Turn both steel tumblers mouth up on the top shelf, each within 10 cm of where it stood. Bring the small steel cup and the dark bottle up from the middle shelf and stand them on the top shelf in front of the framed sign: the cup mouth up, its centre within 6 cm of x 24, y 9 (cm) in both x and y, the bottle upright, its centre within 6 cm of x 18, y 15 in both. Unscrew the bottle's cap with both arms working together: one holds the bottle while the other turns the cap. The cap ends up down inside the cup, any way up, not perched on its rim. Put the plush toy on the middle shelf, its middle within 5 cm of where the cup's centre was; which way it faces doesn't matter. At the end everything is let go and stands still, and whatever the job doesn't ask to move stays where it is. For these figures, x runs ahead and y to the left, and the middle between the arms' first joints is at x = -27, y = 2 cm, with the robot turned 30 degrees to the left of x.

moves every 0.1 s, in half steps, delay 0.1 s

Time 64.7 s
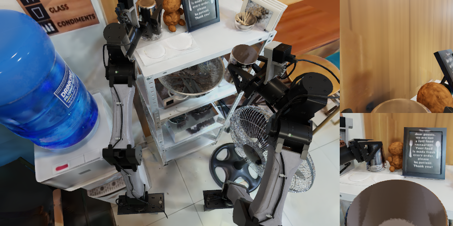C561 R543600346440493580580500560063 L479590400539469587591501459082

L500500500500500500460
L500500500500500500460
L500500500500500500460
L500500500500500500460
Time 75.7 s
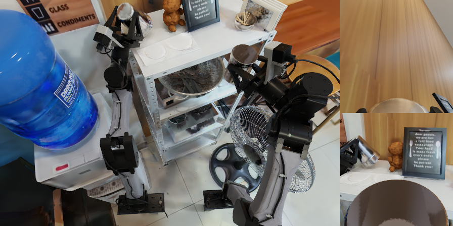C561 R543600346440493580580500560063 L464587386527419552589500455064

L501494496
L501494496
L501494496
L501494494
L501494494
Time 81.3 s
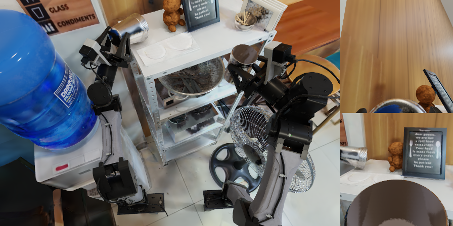C561 R543600346440493580580500560063 L458595373535435567589500454063

L501490492504500501490
L499490492
L499494496
L500496498
hold
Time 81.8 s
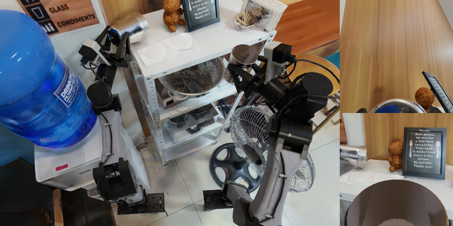C561 R543600346440493580580500560063 L458593372535434566589501454063

L496490510494500497490
L497480520486500496490
L504460529480502499490
L512454540472506500490
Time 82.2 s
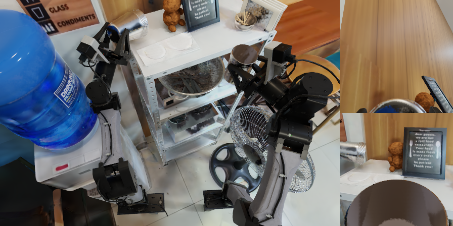C561 R543600346440493580580500560063 L458589372536433565589502454063

L531466549463510504490
L548486556454516509490
L566512559449522514490
L572528558451524516490
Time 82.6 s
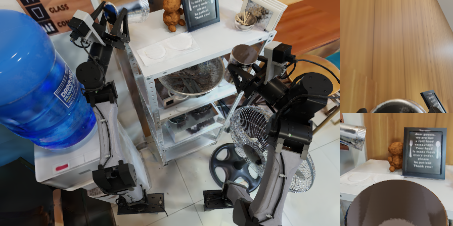C561 R543600346440493580580500560063 L462575373539438568587502451063

L554544553457518513490
L549550550462516510490
L545546546468516509490
L547534538474516510490
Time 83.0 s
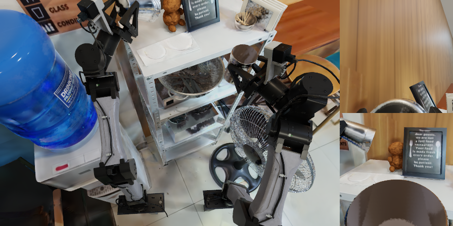C561 R543600346440493580580500560063 L470574378547449572584500445063

L544528527478516509490
L533526519483512507490
L528524517487510506490
L525520518491510507490
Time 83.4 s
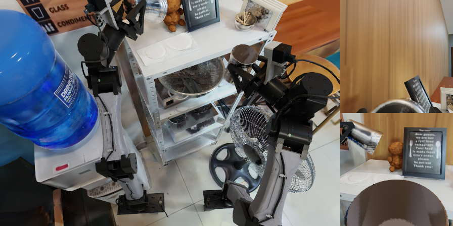C561 R543600346440493580580500560063 L474575381552455573581499441063

L527518521493510505490
L529516521495510505490
L531516519495510505490
L528514515495508505490
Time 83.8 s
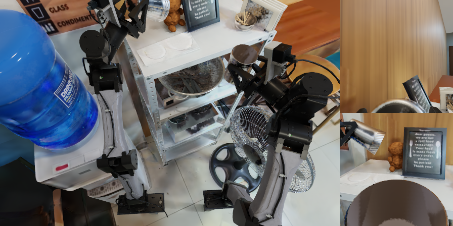C561 R543600346440493580580500560063 L476574383554455571580500440063

L523516510493508505490
L517516507493506505490
L515518508493506503490
L515520508493506503490
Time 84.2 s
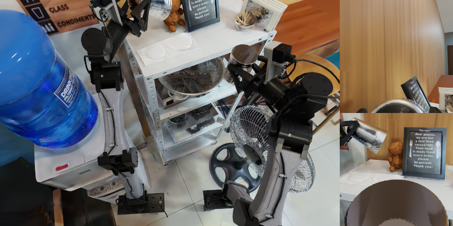C561 R543600346440493580580500560063 L477574383555455571579502439063

L515520510491506503490
L512520512491506503490
L508518511494504501490
L503512507
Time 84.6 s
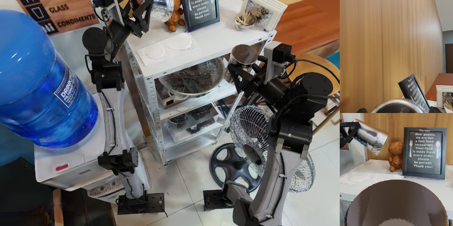C561 R543600346440493580580500560063 L478575383557457570578502438063

L502504502
hold
hold
hold
hold
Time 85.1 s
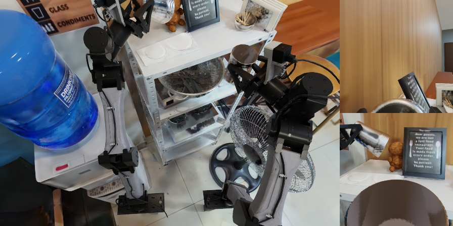C561 R543600346440493580580500560063 L479576384557458570578501437063

L499496496
L499494494
L499494494
L499494494
L499492494
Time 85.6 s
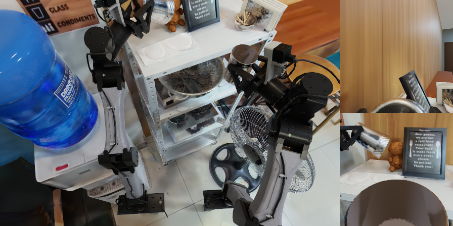C561 R543600346440493580580500560063 L479577385557459571578500437063

L499490492
L499490492
L505496505
L511500520
L518506529
L522512540
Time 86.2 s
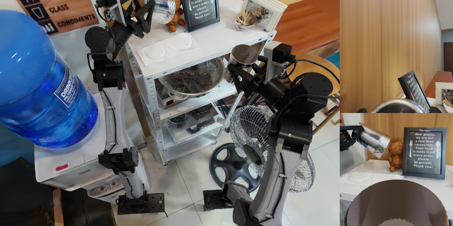C561 R543600346440493580580500560063 L480577385558458570577501436063

L517520543
L511518542498494500490
L507512533500492500490
L506508527500494500490
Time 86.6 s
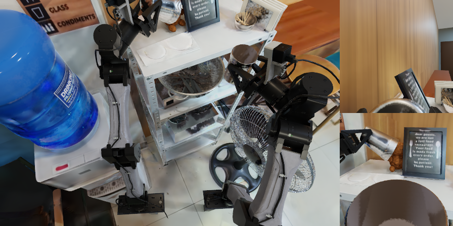C561 R543600346440493580580500560063 L484580390560459569576501435063

L500510522498494498490
L497508522498494498490
L495516521496494499490
L495522521494494501490
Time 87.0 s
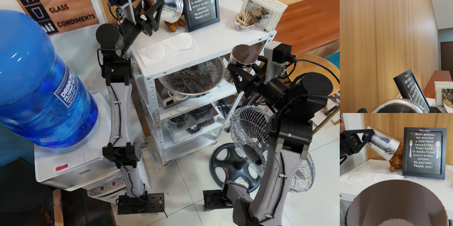C561 R543600346440493580580500560063 L486579390560458568576502435063

L494528523494494501490
L495528521492494501490
L496522512494494501490
L497518506493496503490
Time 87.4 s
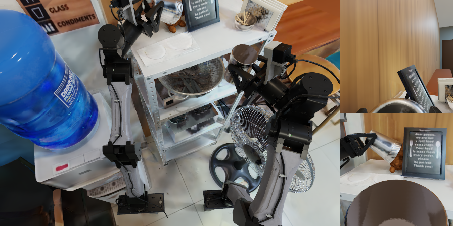C561 R543600346440493580580500560063 L485583393560460569576502435063

L487516494489494502490
L478520488485492504490
L465524478479486505490
L459528475474484508490
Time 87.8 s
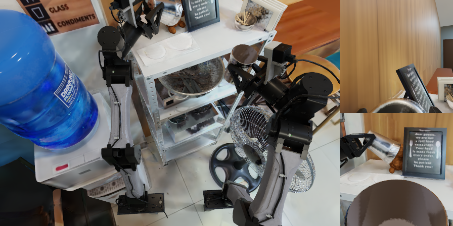C561 R543600346440493580580500560063 L485583390559460570577502436063

L453532478470480509490
L452538484468480509490
L456542487468480509490
L457542487468478509490
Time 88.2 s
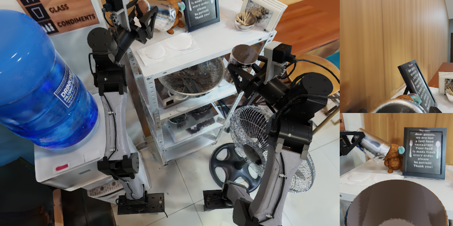C561 R543600346440493580580500560063 L480582383556467576581502442063

L456534483474476508490
L455522477479476507490
L457500477491478503490
L461478476504482499490
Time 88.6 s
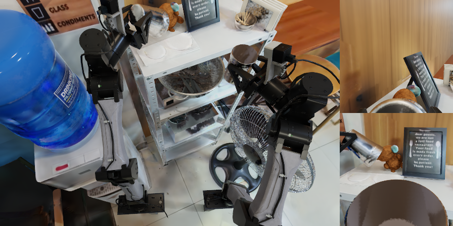C561 R543600346440493580580500560063 L476583379550475583586501448063

L471460477515486494490
L479450478519488493490
L485446481520492489490
L490446484518496487490
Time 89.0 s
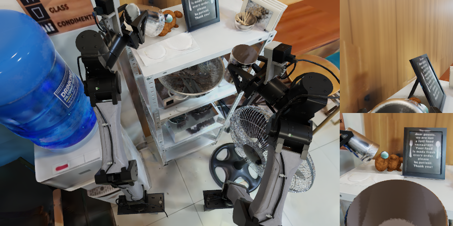C561 R543600346440493580580500560063 L474581378546472584588502452063

L490456486516496488490
L489464490511496492490
L489472492509496493490
L491478494507496495490
